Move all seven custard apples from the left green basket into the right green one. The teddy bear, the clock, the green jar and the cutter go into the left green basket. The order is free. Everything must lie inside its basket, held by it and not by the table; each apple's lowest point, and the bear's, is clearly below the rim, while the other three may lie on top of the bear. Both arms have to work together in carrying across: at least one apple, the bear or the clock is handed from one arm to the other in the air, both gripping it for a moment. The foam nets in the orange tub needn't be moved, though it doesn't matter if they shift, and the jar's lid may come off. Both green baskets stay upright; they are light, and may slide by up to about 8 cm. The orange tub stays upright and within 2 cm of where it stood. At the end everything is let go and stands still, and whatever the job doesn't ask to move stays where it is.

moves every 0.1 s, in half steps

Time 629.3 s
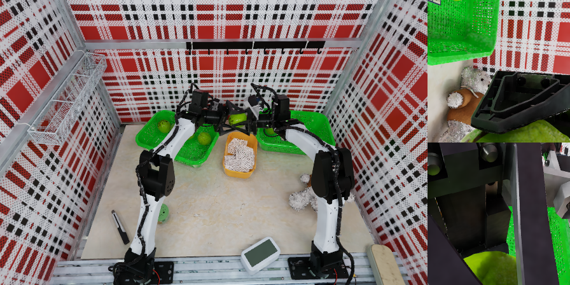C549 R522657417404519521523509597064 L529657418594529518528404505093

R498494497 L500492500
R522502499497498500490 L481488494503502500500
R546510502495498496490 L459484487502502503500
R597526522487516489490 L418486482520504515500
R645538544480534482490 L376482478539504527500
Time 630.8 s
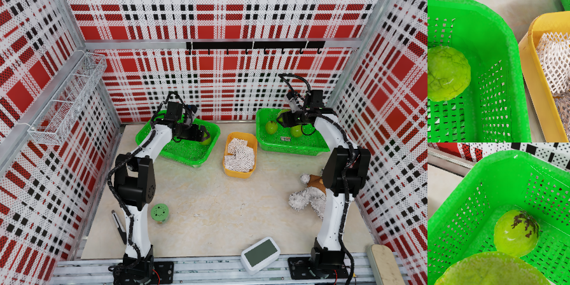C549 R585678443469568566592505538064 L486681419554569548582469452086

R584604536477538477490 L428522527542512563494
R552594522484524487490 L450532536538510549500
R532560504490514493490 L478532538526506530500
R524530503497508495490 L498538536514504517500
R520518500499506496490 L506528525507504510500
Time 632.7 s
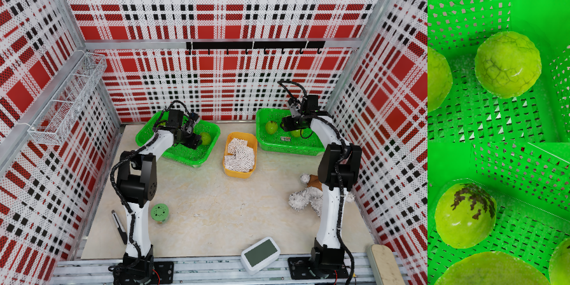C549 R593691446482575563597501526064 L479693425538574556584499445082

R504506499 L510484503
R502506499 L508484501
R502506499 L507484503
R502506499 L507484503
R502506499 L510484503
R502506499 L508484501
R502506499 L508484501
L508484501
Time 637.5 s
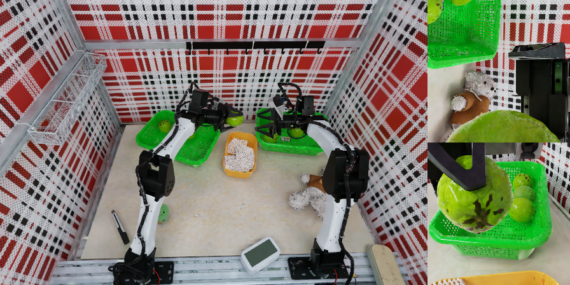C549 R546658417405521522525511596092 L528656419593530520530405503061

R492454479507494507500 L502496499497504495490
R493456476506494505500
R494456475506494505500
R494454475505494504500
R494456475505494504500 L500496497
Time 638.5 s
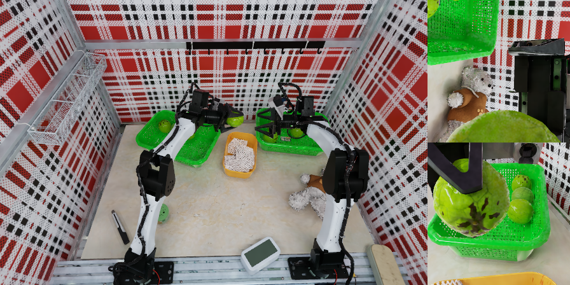C549 R546659418405521522525511596092 L529656418594529518529404504061

R494454475506494505500 L498496501
R494454475506492505500 L498496501
R494452475506492505500 L498496501
R494452475505492504500 L498496501
R494454475505494504500 L498496501
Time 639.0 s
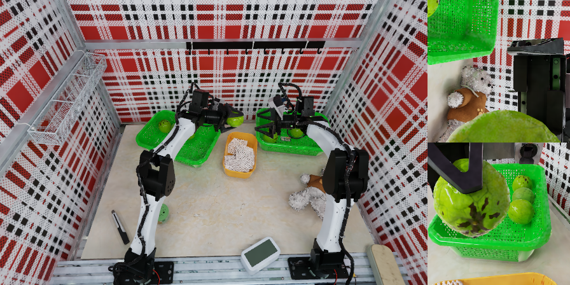C549 R546659418405520522525512596092 L529656418594529517529404504061

R494452475507494503500 L500496500
R494452477508494504500
R494452477508494504500
R494452477508494504500
R494452477508494504500
R494452477508494504500
R495456479507494503500
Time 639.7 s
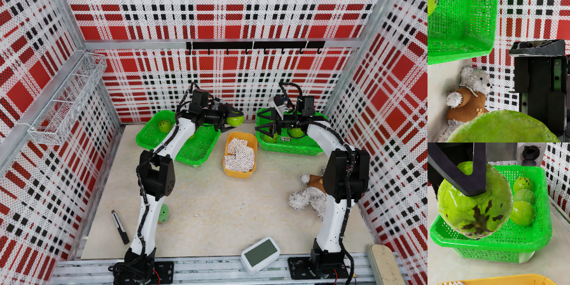C549 R546657417404520522524511596092 L529656418594528517528404503061

R494462482507494503500
R494464482505494504500
R494464482507494503500
R496464483507496503500
R479460491507498503500
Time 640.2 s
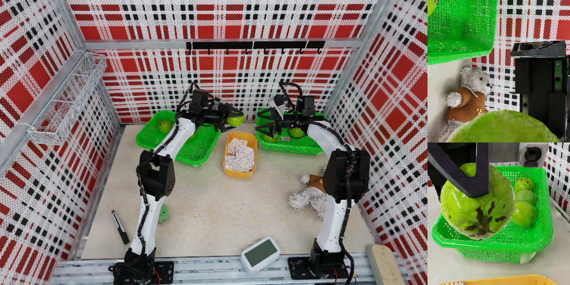C549 R546657417404520522524511596092 L529656418594528517528404503061

R463454497507502503500
R424454500507502503500
R390458500506504501500
R378470501504502502500
R383484505503502500500
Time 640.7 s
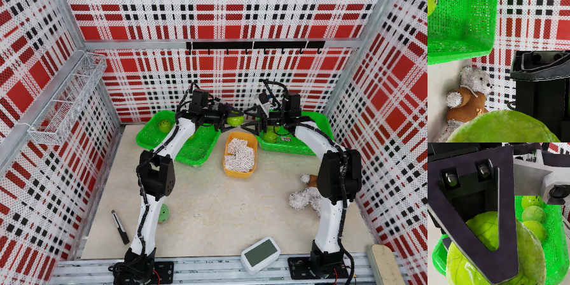C549 R531654416404519520522510597092 L529656418594528517528404503061

R415492509501502502500
R437498515500502500500
R464500516
R479498512
R490494510502502499460
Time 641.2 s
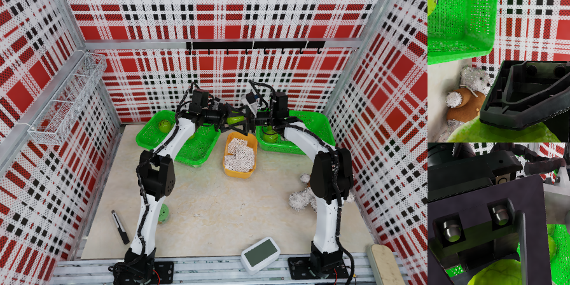C549 R519654417404519520522510597083 L529656418595528517528404503061

R493494507503502500460
R490494500501498502460 L498502504
R487494492501494502460 L497502507
R487494492501494502460 L499502506
R487494492501494502460 L499502506
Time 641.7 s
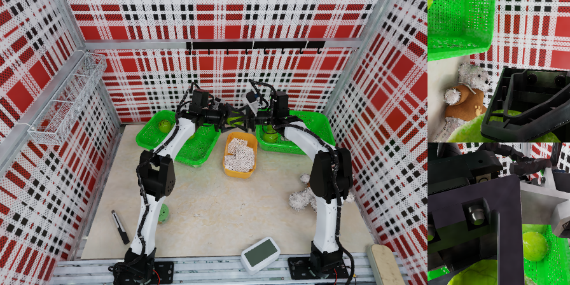C549 R520654418404519522524509597060 L529656417595528516527404503061

R487494492501496502460 L499502506
R487494492 L499502506
R488494494 L499502506
R488494494 L499502506501496502533
R488494494 L497502507501496502533
R488494494 L498502504501498502529
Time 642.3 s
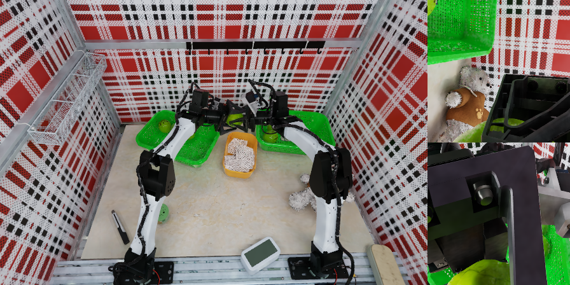C549 R519654418404519522524509597060 L529656418594528517528404503092

R492494496
R496494498
hold
hold
R524510503497498500490 L480498492
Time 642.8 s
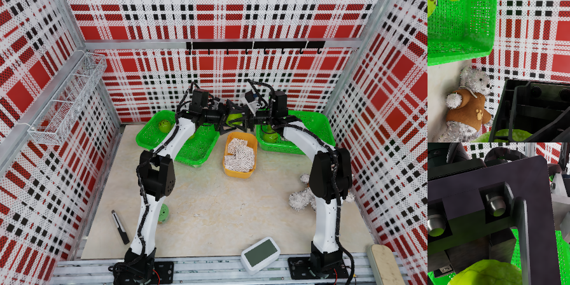C549 R518653417404518520522508597060 L529656418594528518528404503093

R549518507496498498490 L460494485500502503500
R604532522487514489490 L407496490509492516500
R652546537480532482490 L359490495520480528500
R687556549476558470490 L330506506525462546500
R704560551475576459490 L321532522529448561500
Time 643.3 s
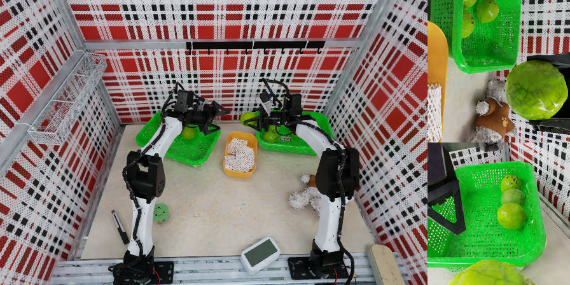C549 R540660424410528533539516591060 L509659421586539532541409501093

R686560530472580454490 L344554518528446571500
R674552516472578454490 L360570514523450574500
R672550507471576452490 L363574511520454577500
R684554507467578450490 L357566513520454579500
R694558504464580450490 L350556516518456580500
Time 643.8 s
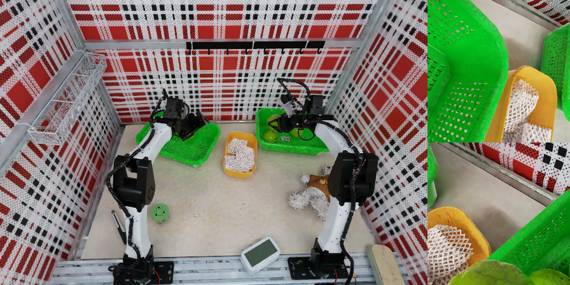C549 R571671430443556560578513561060 L485675424550565557576435508093

R698550502464582450490 L348546517518458580500
R696538503464580447490 L379550530516466564500
R693544502463578448490 L406560537514472551500
R693560502458578449490 L442560539509482533500
R695576494454576449490 L466574539500490520500
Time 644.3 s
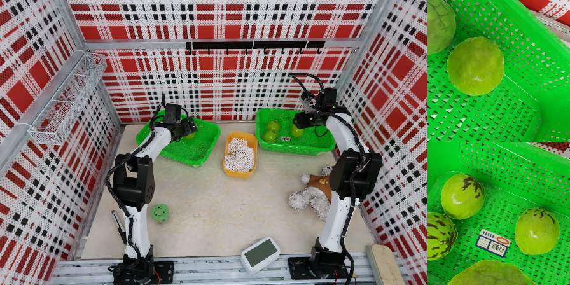C549 R604675436492576565598494519060 L469685430517571568591461518093

R673580505460566457490 L478564521495494511500
R652576514470556465490 L485534510497496507500
R606578508478538476490 L486496508503496505500
R569580497484524484490 L487486506507496503500
R540556484487514489490 L488486504504496502500
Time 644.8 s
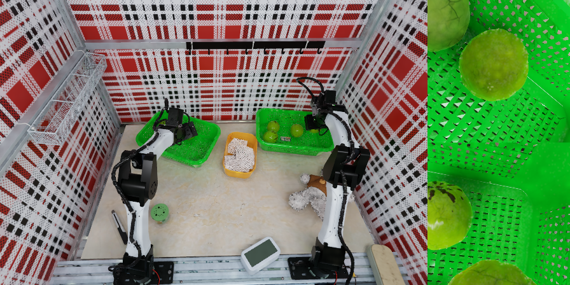C549 R624690441519583553598480497060 L468693432514574566592465520093

R528528485491510491490 L488488504
R525514490495508493490 L488490501
R522512489495506493490 L488490501
R522512489495506493490 L488490501
R522512489495506493490 L488490501
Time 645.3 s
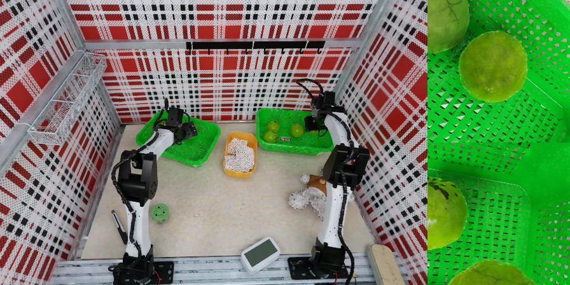C549 R624691441520583552598479496060 L468693432514574566592465520093

R521512488495506493490 L488490501
R521514488494506495490 L488490501
R520514486494506495490 L488490501
R521514485494506495490 L488490501
R520514486494506495490 L491492501
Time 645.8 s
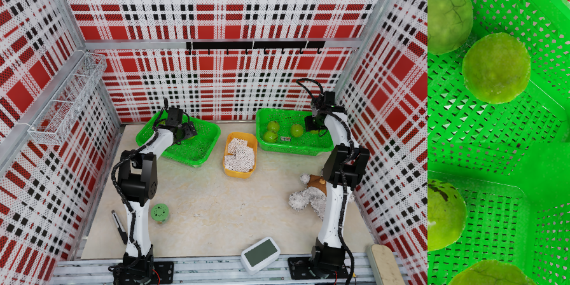C549 R624691442520583553598479496060 L467693432513574566592466521093

R520514486494506495490 L494490499
R520514486494506495490 L497490500
R521514485494506495490 L499492498
R521514485494506495490 L499492498
R515514487495504496490 L499492498
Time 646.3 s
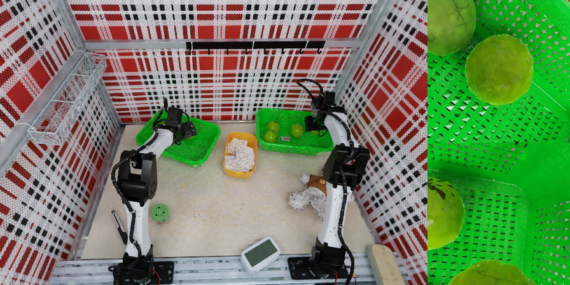C549 R625691441521583552597478496060 L467693432513574566592466521093

R516512488495504496490 L499490498
R515510490495504496490 L499492498
R515506490495504496490 L499492498
R515506490495504496490 L499492498
R515506490495504496490 L499492498
R515506490495504496490 L499492498
R515506490496504498490 L499492498
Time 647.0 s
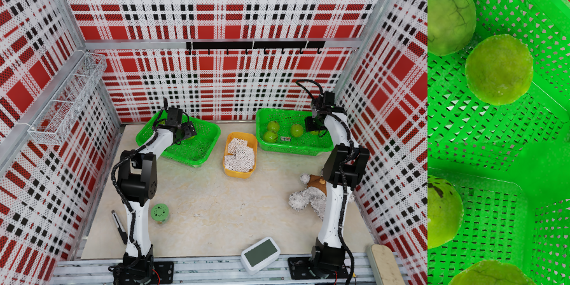C549 R625692441522583552597478495060 L467693432512574566592466521093

R513506491 L499492498
R510506493 L500492500
R507506493 L499492498
R505506494 L500492500
R504506492 L500492500
R507514503500502497490 L502504513503500500500
R511524512503502498490 L505514528
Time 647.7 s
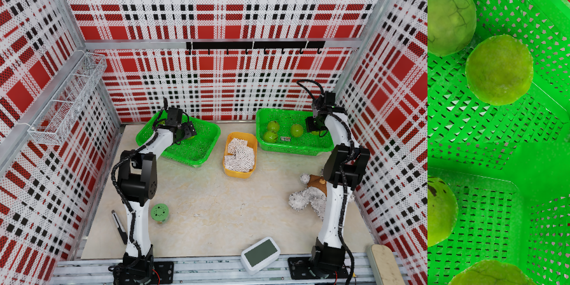C549 R626692441523583552597477494060 L467692432512574567592466521093

R515554521 L509548557503500500494
R519582526 L513586584500500500494
R518602522 L514626588
R517602517497500500490 L514642578490500503500
R514580510497500500490 L510612559491500501500
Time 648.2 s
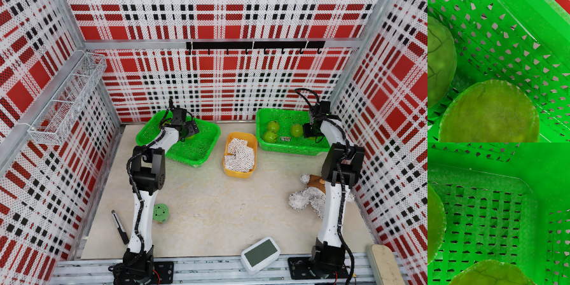C549 R628707444523583550597477494060 L469705448512572568591465521088

R511556509499498498490 L509576550
R508530504 L507544527
R504516502 L503534510
R504512499500498500516 L500540497493502500460
R503512498499498498516 L499542496491502501460
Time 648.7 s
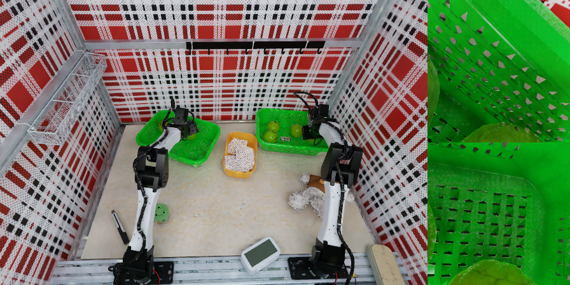C549 R629711445523583551597477493067 L470708453512571570591464520067

R502512496497498500515 L501542494491502501460
R502514496 L504542495493502500460
R502514496 L504542495493500500460
R502514496 L504542495493502500460
R498494487 L501524484490502500490
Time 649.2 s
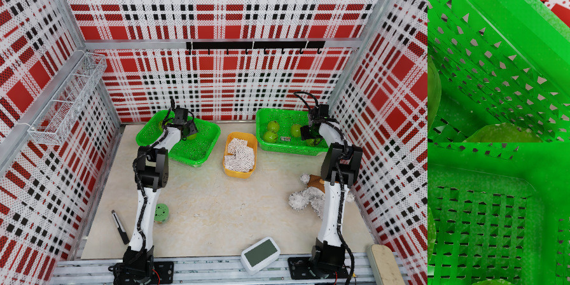C549 R629711445523583551597477493075 L470708453512571570591465520063

R493474476494498502500 L501506474490502500490
R461428466502474516500 L520462449488512479490
R427382459509450530500 L539414423487522458490
R396342454523432540500 L570378406483530438490
R378318457537424545500 L598356406484534426490
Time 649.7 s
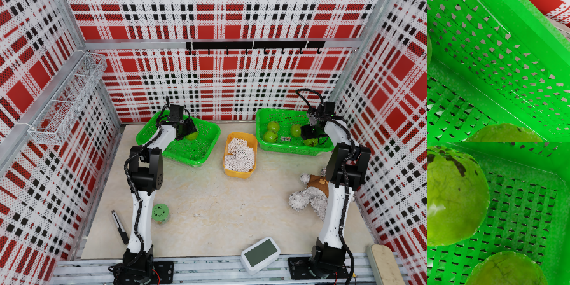C549 R621700440503584554599490511075 L473695444529570565586451515063

R360338448540422545505 L631372412481538425490
R350368445537420545505 L650406408471542428490
R343392442535420546506 L660432411466546431490
R344396439535420546500 L675426415466548431490
R342390436538420547505 L679412417468550432490
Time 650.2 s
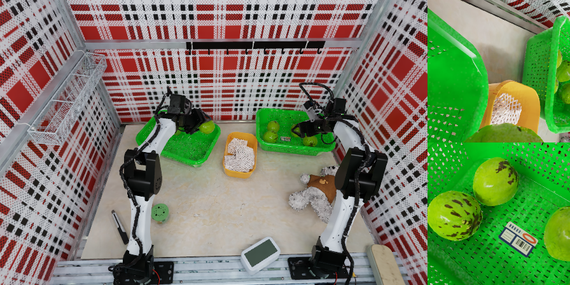C549 R599681430458568560587511549083 L496672432567555549562422504063

R336378432541418547500 L674406420470548433490
R332372430544418547500 L662422424470548438490
R336372425542418549500 L654442430469546443490
R342376423539420548506 L623476449473538458490
R350378420538422549506 L595496464479528471490
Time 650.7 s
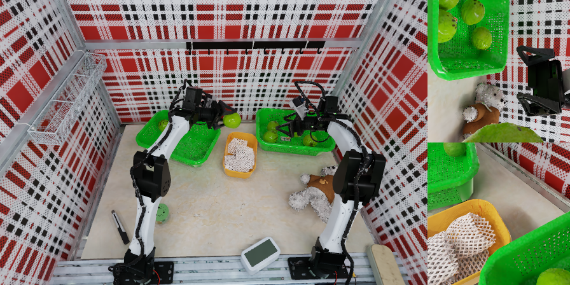C549 R571665422419540543553517583089 L523654420591533526534406500063

R355384434539430541505 L558510478484520482490
R360390448540438535500 L535514487487514489490
R381426464530456525500 L523520494490510493490
R404468472516472518500 L519524496492508496490
R446492482504484512500 L518526494492508496490
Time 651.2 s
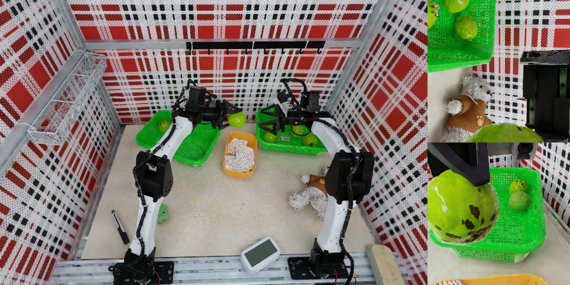C549 R549653416405521524526507596092 L526652419593529523530404501063

R475500486499492508500 L518528494492508496490
R492488489502494506500 L518528494490510497490
R494492487501494504500 L517532493490510497490
R494496485498494504500 L517532493489510498490
R494496485498494504500 L517532493489508498490
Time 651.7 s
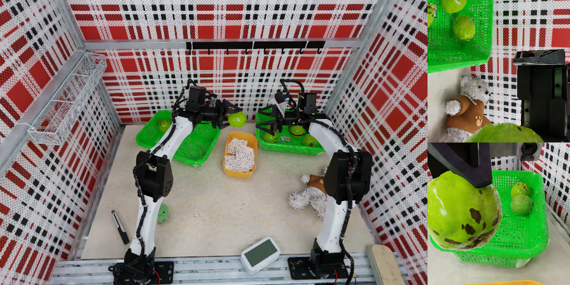C549 R546653417405520523525508597092 L526652419593528523529404500063

R494496485498494504500 L517534493490508500490
R494496485498494504500 L517534493490508500490
R494496485498494504500 L517532493490508500490
R494496485498494504500 L517534493490508500490
R494496485498494504500 L517532493490508500490
R495496486500494503500 L517534493490508500490
R496494491 L517532493490508500490
R497492492 L517534493490508500490
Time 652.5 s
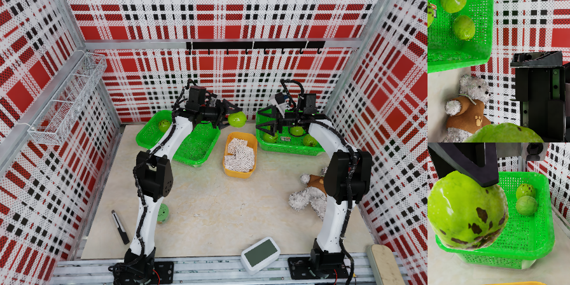C549 R546653416404519521523509597092 L526652419593528523529404500063

R497494492 L517532493490508500490
R497494492 L517532493490508500490
R498494494 L517532493490508500490
R498494494 L517534493490508500490
R498494494 L517532493492508499490
R498494494 L517530493492508499490
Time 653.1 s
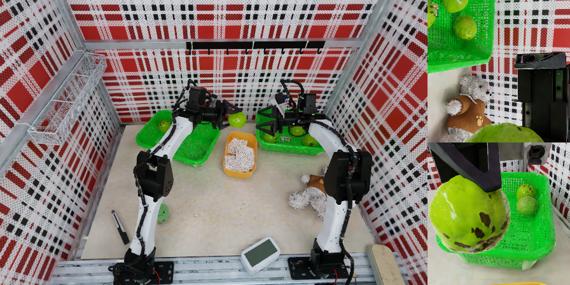C549 R546653415404518521523509597092 L527653419593528522529404501063

R498494494 L516526491492508499490
R498494494 L517526493492508499490
R497494495 L517526493492508499490
R498494497 L515526494492508499490
R498494497 L514522492492508499490
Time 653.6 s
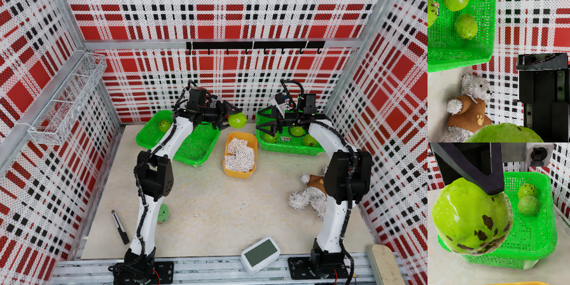C549 R546653415404518520522510597092 L527653419593529522529404501063

R498494497 L514520492493506497490
R498494497 L514518492493506497490
R498494497 L514518492493506497490
R484490499503504500500 L514518492494506499490
R470484502506506501500 L514518492494506499490
R433488496506508501500 L514518492494506499490
